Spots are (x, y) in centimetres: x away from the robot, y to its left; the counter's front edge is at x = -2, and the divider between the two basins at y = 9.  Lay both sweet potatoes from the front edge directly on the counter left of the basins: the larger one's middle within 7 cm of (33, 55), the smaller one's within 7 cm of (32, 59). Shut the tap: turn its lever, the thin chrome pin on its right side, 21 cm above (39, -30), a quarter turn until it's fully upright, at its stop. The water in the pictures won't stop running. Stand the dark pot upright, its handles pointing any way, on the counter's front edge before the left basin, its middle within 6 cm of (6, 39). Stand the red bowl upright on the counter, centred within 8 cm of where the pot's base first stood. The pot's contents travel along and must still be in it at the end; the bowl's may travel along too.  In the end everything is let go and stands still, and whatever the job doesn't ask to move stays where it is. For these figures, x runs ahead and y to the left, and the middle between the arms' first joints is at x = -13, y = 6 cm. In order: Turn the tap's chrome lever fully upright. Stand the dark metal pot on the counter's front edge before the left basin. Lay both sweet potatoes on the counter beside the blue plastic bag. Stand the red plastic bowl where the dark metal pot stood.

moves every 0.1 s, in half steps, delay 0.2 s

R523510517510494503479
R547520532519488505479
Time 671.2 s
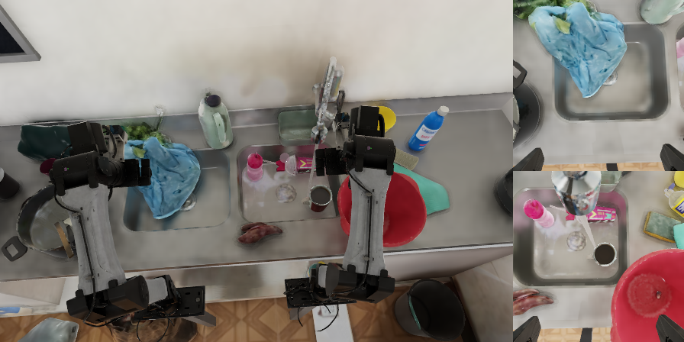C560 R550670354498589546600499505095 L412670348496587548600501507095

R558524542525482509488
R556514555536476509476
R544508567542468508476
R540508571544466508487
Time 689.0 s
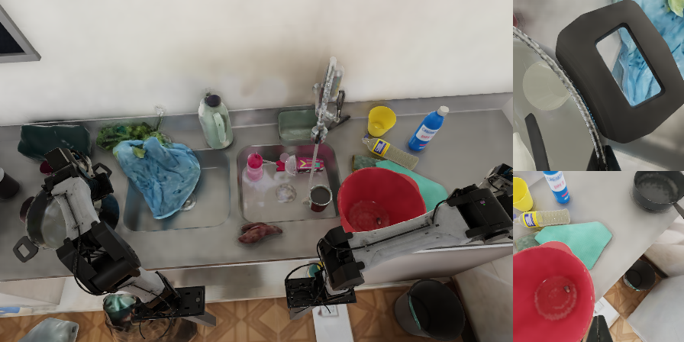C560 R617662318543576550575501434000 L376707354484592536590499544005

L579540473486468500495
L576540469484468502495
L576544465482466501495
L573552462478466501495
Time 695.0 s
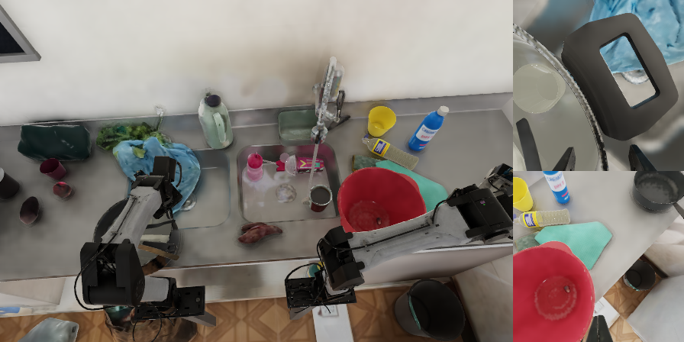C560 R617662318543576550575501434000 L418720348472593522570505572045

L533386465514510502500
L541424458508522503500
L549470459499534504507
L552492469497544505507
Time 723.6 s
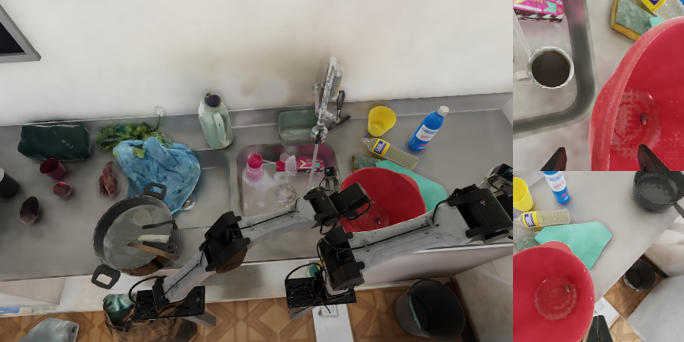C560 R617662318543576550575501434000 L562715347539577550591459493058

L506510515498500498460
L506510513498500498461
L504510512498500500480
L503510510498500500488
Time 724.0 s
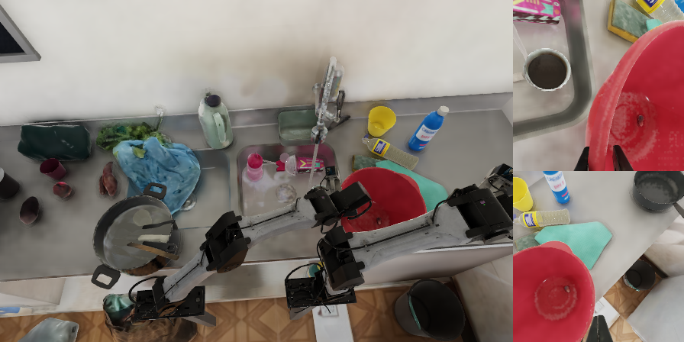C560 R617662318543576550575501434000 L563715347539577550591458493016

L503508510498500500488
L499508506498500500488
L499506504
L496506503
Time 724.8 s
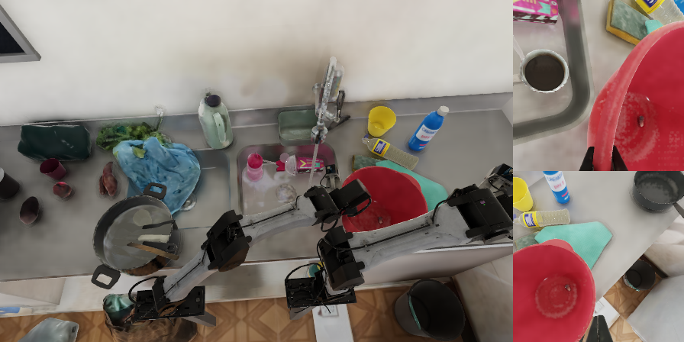C560 R617662318543576550575501434000 L564715349540578549590457493013

L428436492
L445438494503500495490
L465440495505502491490
L479442495504502487490
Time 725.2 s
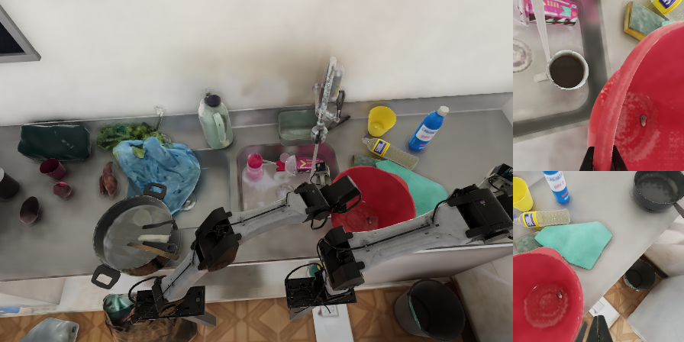C560 R617662318543576550575501434000 L552713349535581547593463495013

L483442494506502487490
L483442494506502487490
L483442494506502487490
L481440497506500487490
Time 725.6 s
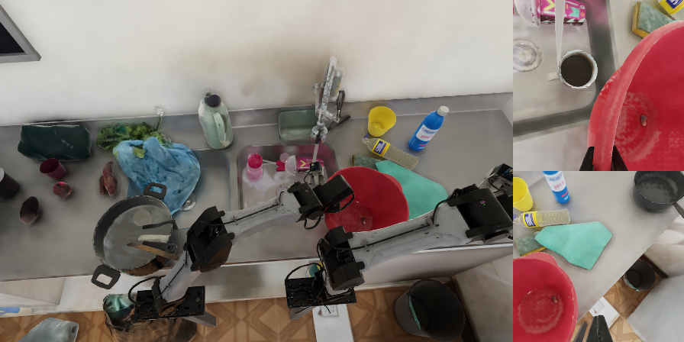C560 R617662318543576550575501434000 L549713348535581547593463495013

L481440497506500487490
L488440498506500485490
L494442497506500485490
L500442498506500485490
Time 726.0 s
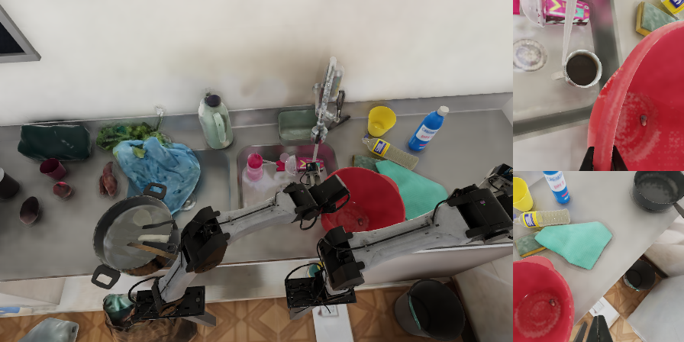C560 R617662318543576550575501434000 L546713348534581547593464495013

L502442498506500485490
L502442498506500485490
L502442498506500485490
L504442499506500485490
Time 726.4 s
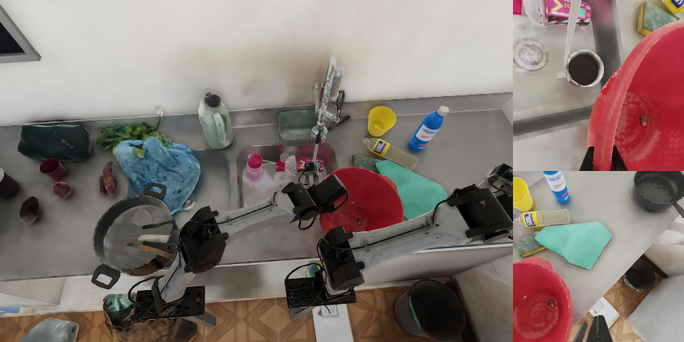C560 R617662318543576550575501434000 L546713348534581547593464494013

L506448501506500485490
L508464501505500489490
L508486501501500494490
L506504501
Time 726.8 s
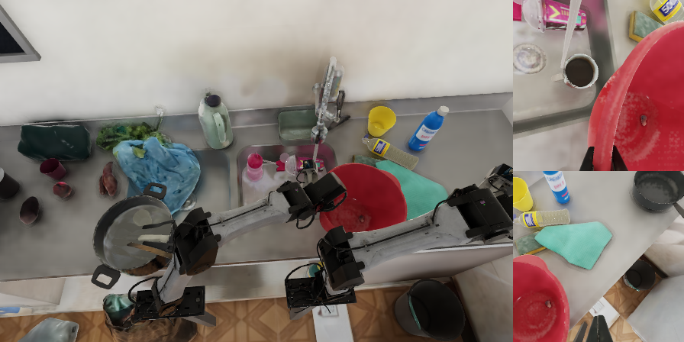C560 R617662318543576550575501434000 L545706348538579549591460493013

L504508499
L504508501
L502508502
L502508502
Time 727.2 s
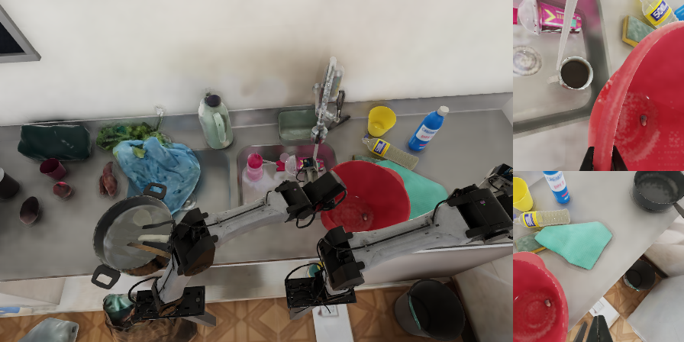C560 R617662318543576550575501434000 L546704347540578549590458493013

L502508502
L502506502
L502506502
L502506502
L502506502
L502506502
L502504502
hold
L502496502
L500496500
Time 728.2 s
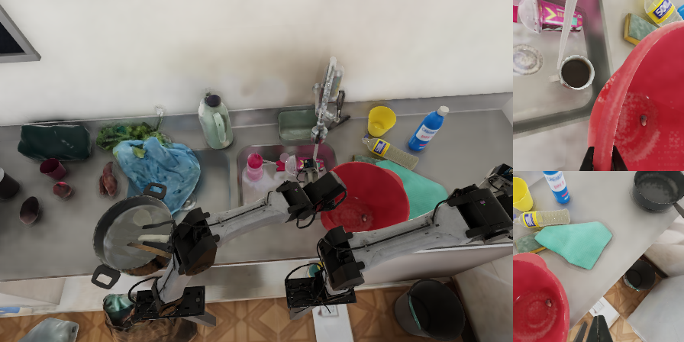C560 R617662318543576550575501434000 L546706348539578548591459493013

hold
hold
hold
L469500494500496500490
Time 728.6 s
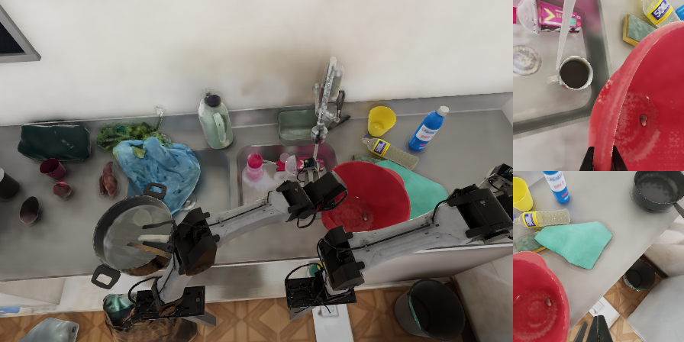C560 R617662318543576550575501434000 L546705348540578549591458493013

L440500488500494500490
L413498484500492500490
L401476484504490497490
L409456486507490491490
L413454488509488489490
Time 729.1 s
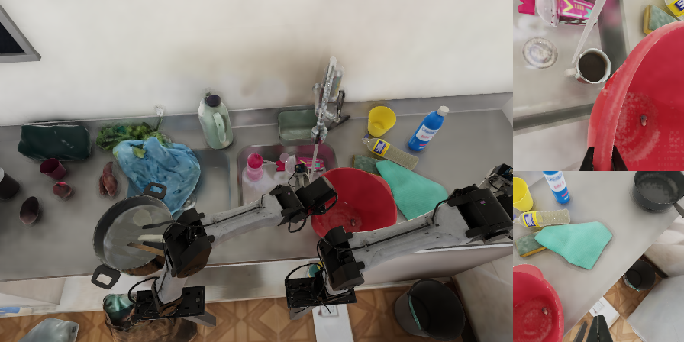C560 R617662318543576550575501434000 L535711345534581547593463497013

L411464486509488491490
L407478487507488495490
L405484487506488497490
L406480489506486497490
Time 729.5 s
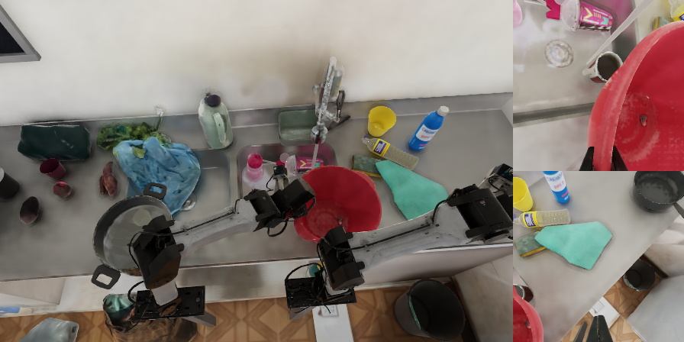C560 R617662318543576550575501434000 L521706342535579550591459500013

L404478489506484497490
L404476489506482499490
L399476488504480499490
L395480486503480504490
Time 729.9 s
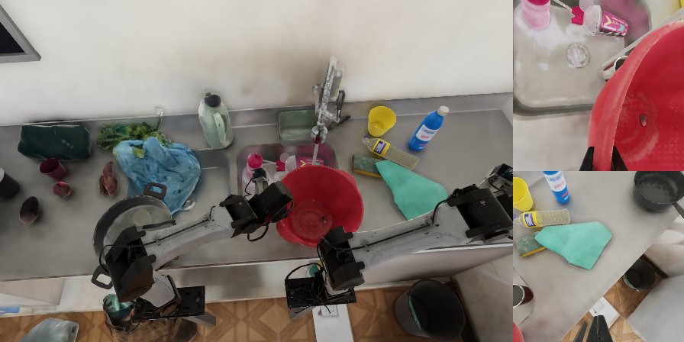C560 R617662318543576550575501434000 L508704341533578553590458505013

L393484485503478506490
L391484483501476506490
L391482483499474508490
L391480485499474508490
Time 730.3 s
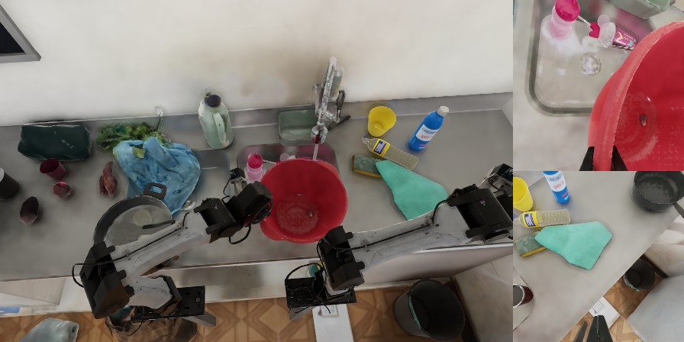C560 R617662318543576550575501434000 L495699340530576558589455513013

L391478487499472508490
L391478485497470508490
L393478485497470510490
L393472487497468510490
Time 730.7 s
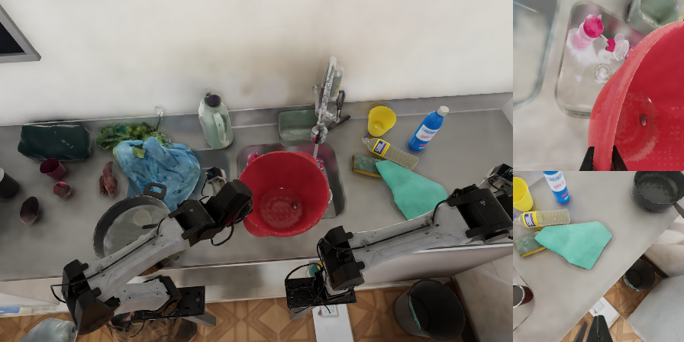C560 R617662318543576550575501434000 L481693339523576561586454524013

L395462488499468508490
L398454490501466506490
L397454488501466506490
L395460486499464506490
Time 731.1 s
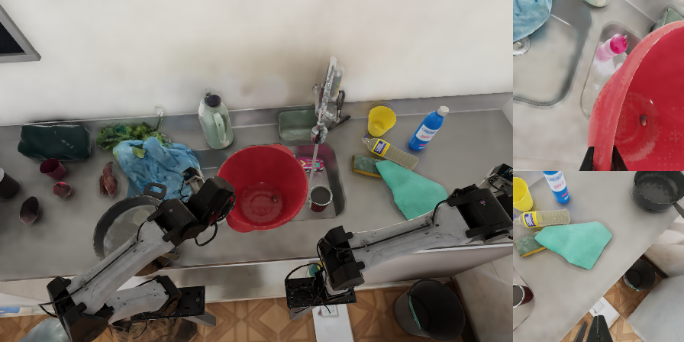C560 R617662318543576550575501434000 L469689339513577562582456536013

L395466484499464508490
L393470483499464508490
L395470482499464508490
L395470482499464506490
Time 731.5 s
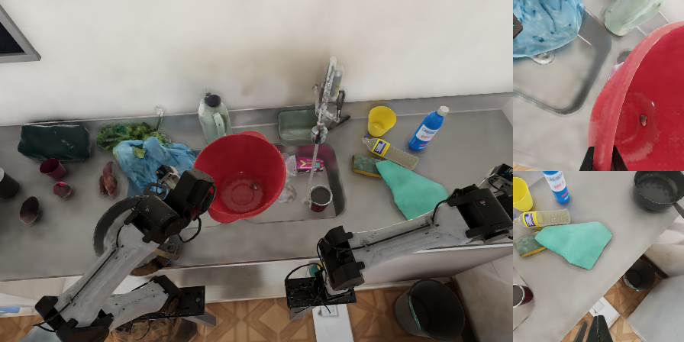C560 R617662318543576550575501434000 L453681339501577564573456552013

L397472482497462506490
L397478482497462506490
L406482481497466506490
L408488480497468506490
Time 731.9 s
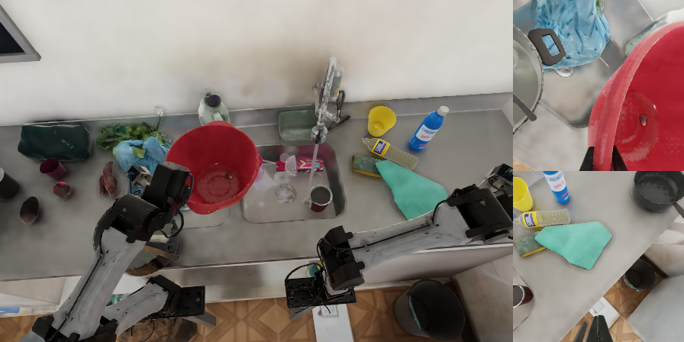C560 R617662318543576550575501434000 L438676340487577563560456566013

L409488482497468506490
L406490481497466505490
L410492480497468505490
L414496478495470505490
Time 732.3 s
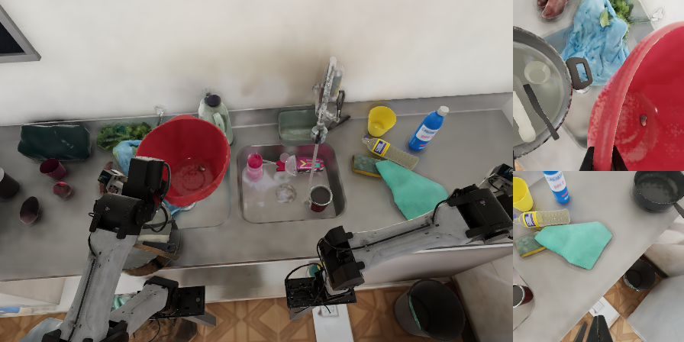C560 R617662318543576550575501434000 L424674339474577559546456577013

L416500475495472505490
L422500477494474503490
L424502474496474503490
L424502476496476503490
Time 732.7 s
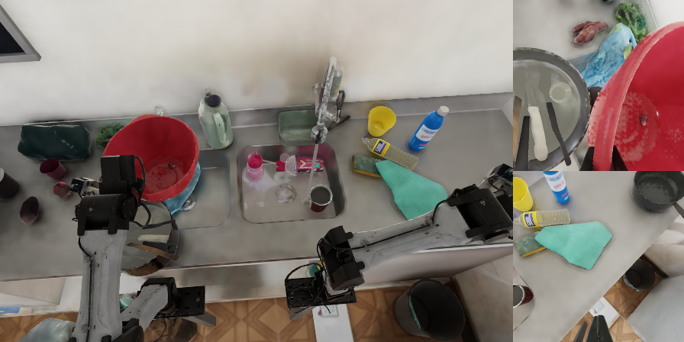C560 R617662318543576550575501434000 L406673336460577550526457586013

L424500474498476502490
L422502475498478502490
L424502474500478502490
L426502474501480504490
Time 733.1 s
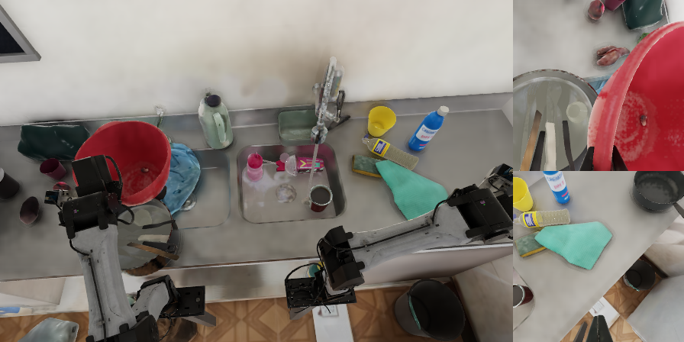C560 R617662318543576550575501434000 L394674331453578542511458590013

L427504472501482504490
L425506470498482502490
L425510470498482502490
L427512470498482500490
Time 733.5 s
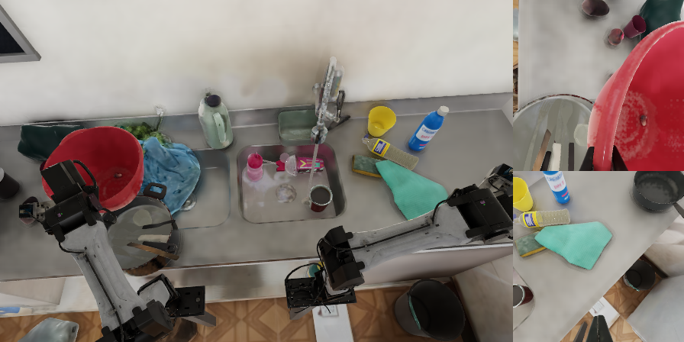C560 R617662318543576550575501434000 L379674324445577532493457590013

L427510470500484502490
L427508470500484502490
L425508470501484504490
L425510470501482504490
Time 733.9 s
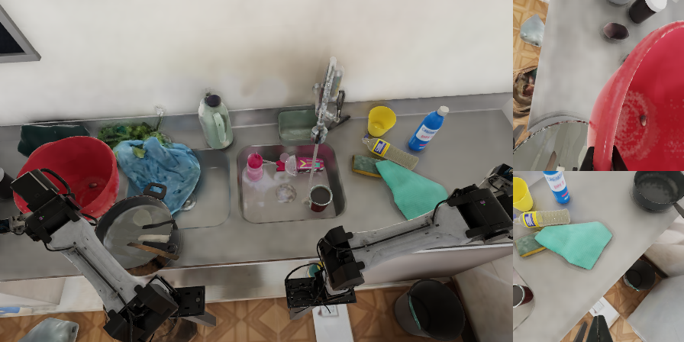C560 R617662318543576550575501434000 L366676317442578523479458588013

L423508470501482504490
L425516470501480504490
L427526472501480506490
L432532473501482506490
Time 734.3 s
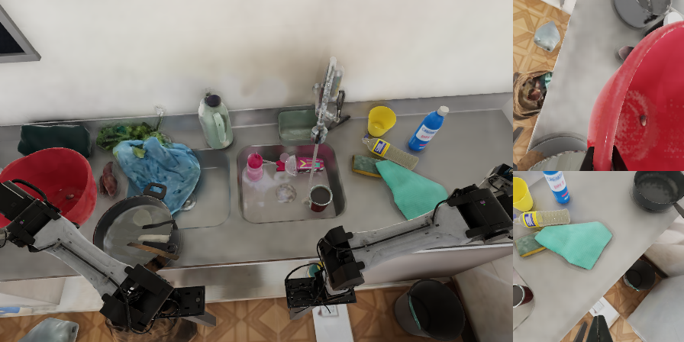C560 R617662318543576550575501434000 L354680311440579514466460585013

L444552475501482506490
L457574478498484502490
L467586480498484502490
L476586487500486502490
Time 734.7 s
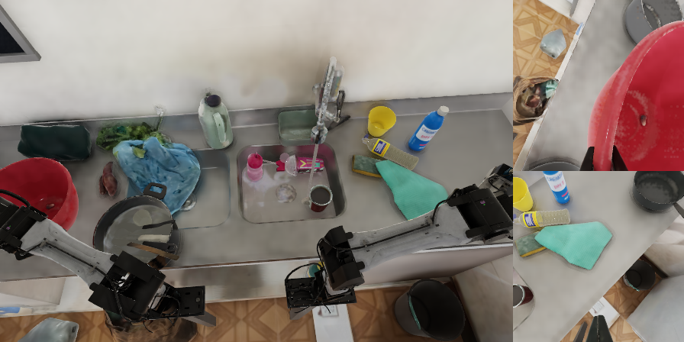C560 R617662318543576550575501434000 L344687307438578508459459581013

L482580490501488506490
L489570493501490508490
L491556495501492508490
L492542497501492508490
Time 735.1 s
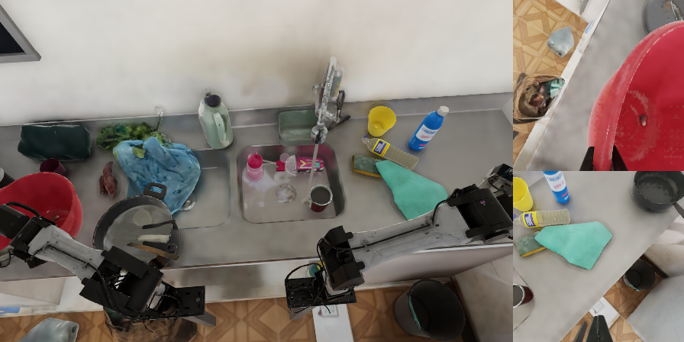C560 R617662318543576550575501434000 L343700305439579505454460579013

L494532499501494508490
L496530499501494506490
L500532498
L502530500
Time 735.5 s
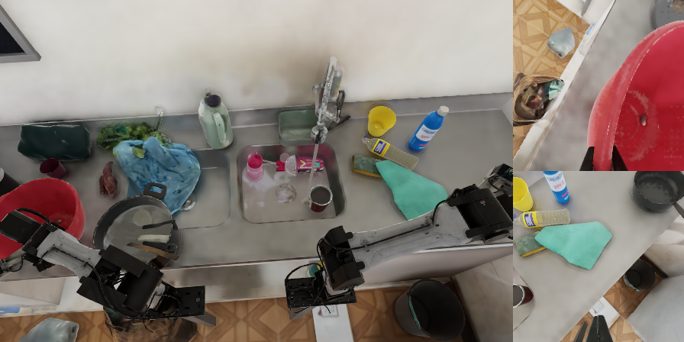C560 R617662318543576550575501434000 L342707304438578504453458578013

L504528499
L504528497
L506530497
L506528497
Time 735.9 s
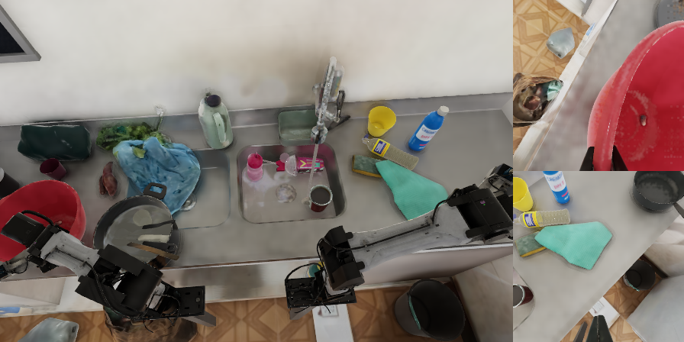C560 R617662318543576550575501434000 L342710304437577503452457577013

L506524497
L506516497
L506512497
L506512497
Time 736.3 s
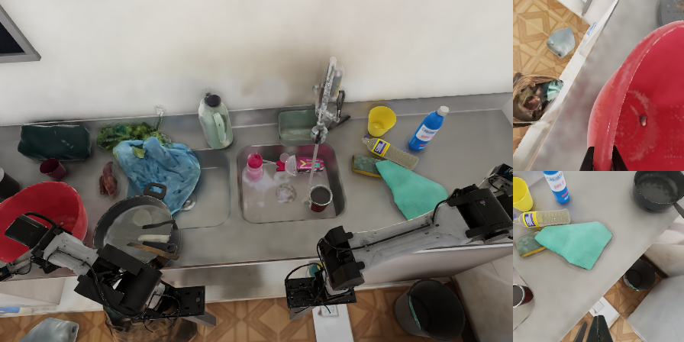C560 R617662318543576550575501434000 L342712304437577504452457577013

L508514497
L508512497
L504506499
hold
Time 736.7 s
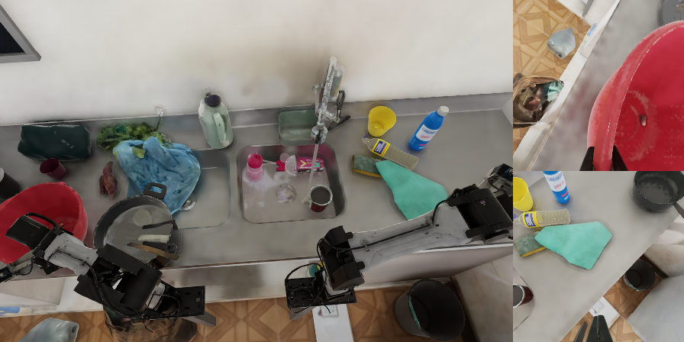C560 R617662318543576550575501434000 L342714304437577502451458577013

hold
L500498500500498500531
L500500500500498500531
L502502500498500500524
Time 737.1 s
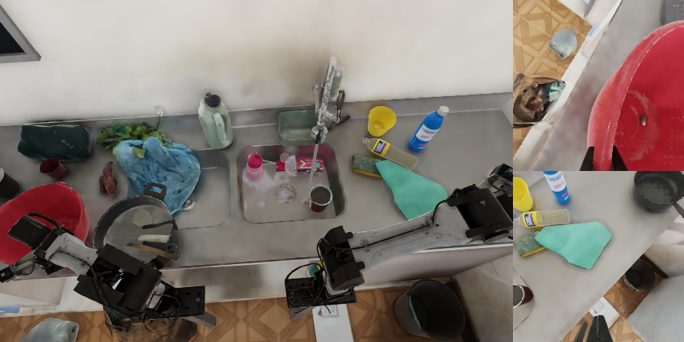C560 R617662318543576550575501434000 L342714304436577502451458576016

L509506495495502495500
L511510494495502495500
L511510494495500493500
L537474493495500495500
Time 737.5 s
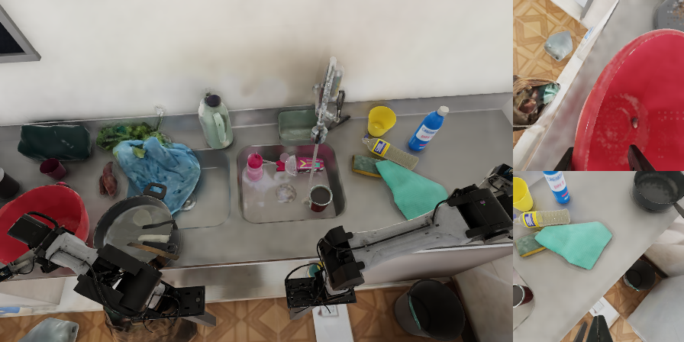C560 R617662318543576550575501434000 L341712305434575503452455575043

L564438493495500495500
L568394495
L557368492
L545380488
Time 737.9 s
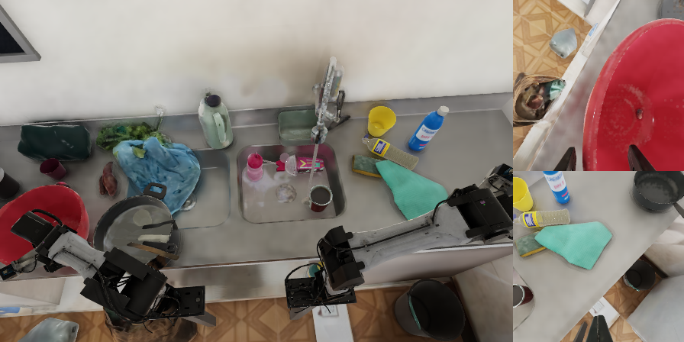C560 R617662318543576550575501434000 L348705305435576503453457577043

L540404484494496489500
L532454485494498487500
L524490487494498487500
L519520489494500485500
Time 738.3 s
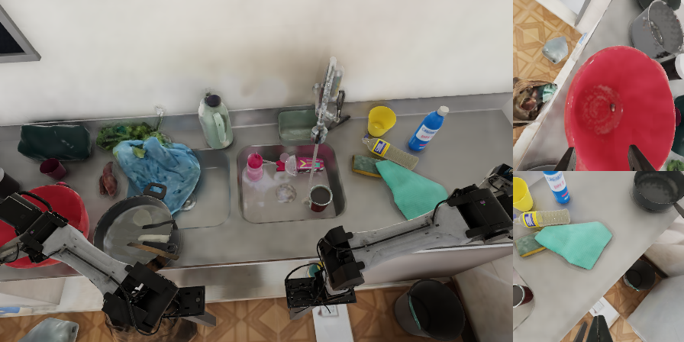C560 R617662318543576550575501434000 L351682305431573504454453575043

L511518494494500489500
L506512497497500492500
L502508500
L500504500
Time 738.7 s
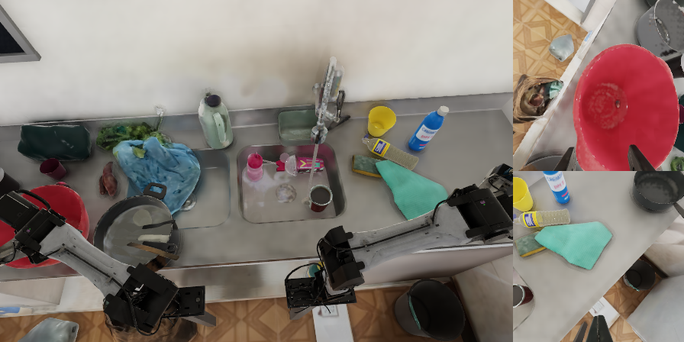C560 R617662318543576550575501434000 L353684304435576502452457577043

hold
L498496500
L498496502
hold
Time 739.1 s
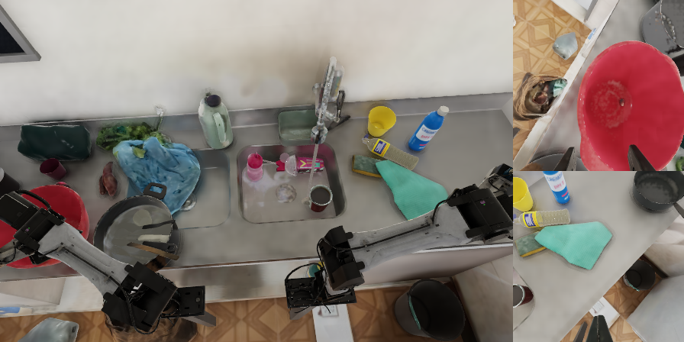C560 R617662318543576550575501434000 L354685304437577501451459577043

hold
hold
hold
hold
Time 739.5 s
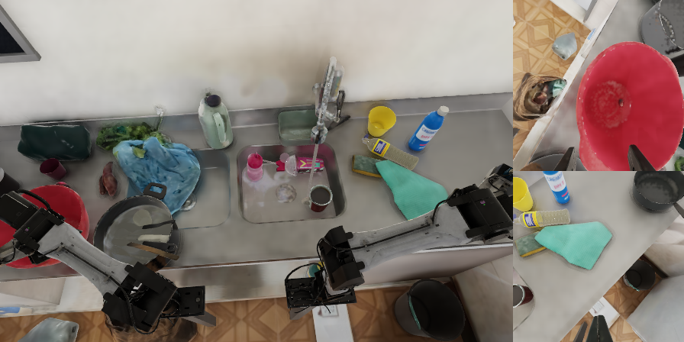C560 R617662318543576550575501434000 L354685304436577501451459577043

hold
hold
hold
hold
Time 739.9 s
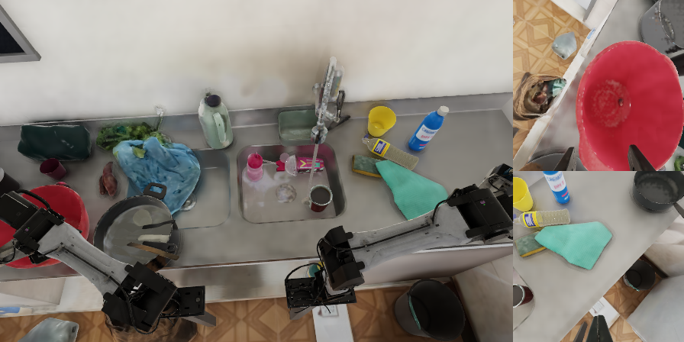C560 R617662318543576550575501434000 L354685304437577502451459577043

hold
hold
hold
hold
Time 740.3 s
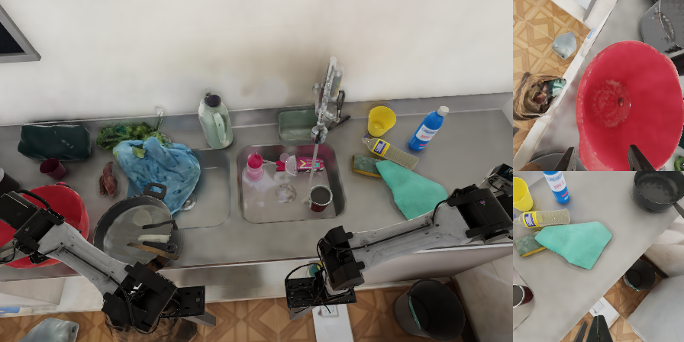C560 R617662318543576550575501434000 L354685304437577502451459577043

done
